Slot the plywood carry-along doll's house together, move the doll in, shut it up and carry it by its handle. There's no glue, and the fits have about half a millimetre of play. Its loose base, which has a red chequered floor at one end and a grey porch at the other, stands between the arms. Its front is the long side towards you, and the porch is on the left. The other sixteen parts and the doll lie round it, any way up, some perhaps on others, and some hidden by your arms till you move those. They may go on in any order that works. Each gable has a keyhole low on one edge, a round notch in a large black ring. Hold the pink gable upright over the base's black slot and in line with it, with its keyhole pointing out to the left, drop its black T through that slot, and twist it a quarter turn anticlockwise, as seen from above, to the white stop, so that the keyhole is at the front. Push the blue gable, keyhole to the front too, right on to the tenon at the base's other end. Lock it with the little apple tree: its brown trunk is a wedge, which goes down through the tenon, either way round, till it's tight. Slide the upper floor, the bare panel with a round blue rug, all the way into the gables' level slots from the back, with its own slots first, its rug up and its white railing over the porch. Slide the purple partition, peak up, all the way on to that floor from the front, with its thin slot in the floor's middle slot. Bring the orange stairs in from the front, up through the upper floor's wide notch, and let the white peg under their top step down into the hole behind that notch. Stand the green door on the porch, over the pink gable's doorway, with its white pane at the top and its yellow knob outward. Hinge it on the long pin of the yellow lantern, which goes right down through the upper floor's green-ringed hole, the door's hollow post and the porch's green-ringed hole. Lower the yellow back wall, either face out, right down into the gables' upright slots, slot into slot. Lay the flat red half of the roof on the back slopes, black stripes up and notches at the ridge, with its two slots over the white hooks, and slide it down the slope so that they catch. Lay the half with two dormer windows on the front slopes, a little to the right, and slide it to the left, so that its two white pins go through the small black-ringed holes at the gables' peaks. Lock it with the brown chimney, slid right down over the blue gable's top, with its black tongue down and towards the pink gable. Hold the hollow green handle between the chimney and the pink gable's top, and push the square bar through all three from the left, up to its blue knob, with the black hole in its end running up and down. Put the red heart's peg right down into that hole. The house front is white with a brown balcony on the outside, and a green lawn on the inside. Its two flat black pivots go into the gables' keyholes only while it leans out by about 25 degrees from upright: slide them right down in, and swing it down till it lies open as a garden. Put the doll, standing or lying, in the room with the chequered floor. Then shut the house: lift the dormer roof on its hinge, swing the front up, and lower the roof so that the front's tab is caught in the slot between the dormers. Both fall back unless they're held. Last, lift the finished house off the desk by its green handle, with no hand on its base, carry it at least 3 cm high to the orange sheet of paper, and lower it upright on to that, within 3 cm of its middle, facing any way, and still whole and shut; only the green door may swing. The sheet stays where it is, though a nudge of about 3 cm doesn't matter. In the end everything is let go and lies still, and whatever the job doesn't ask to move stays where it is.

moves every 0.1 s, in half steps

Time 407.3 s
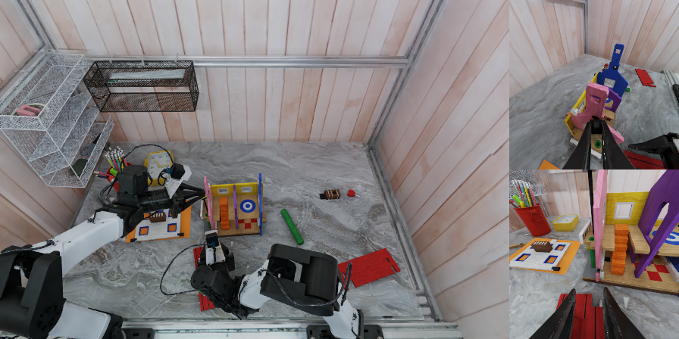C550 R468699348471528591596508528035 L464667372587530539542494410015

L499518494
L499518494
L497518493
L499516494
L499512496
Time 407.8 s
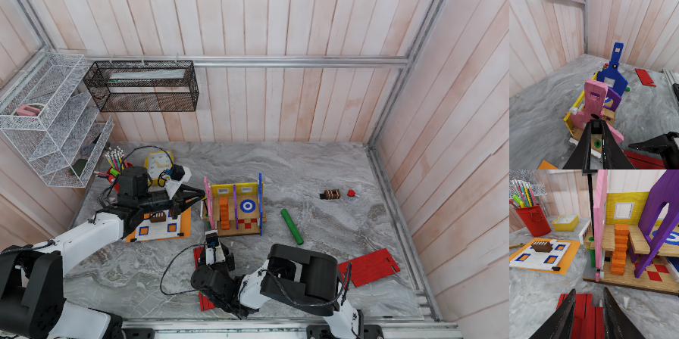C550 R468699348471528591596508528035 L464667372587529539542494409015

L499510496
L498510498493498503490
L498510498493498503490
L498510498493498503490
L498510498493498503490
L498510498493498503490
L498510498493498503490
L498510498493498503490
L498510498493498503490
L498508500
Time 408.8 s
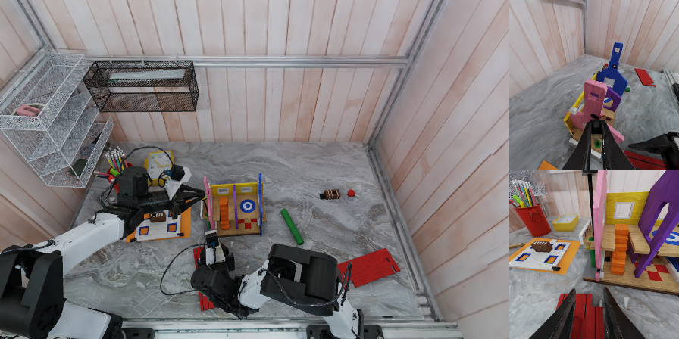C550 R468699348471528591596508528035 L464667372588529539542495409015

L498506500
L498506498
L498506498
L498506498
L498506498
L498506498
L498506500
L498506500
L500506498
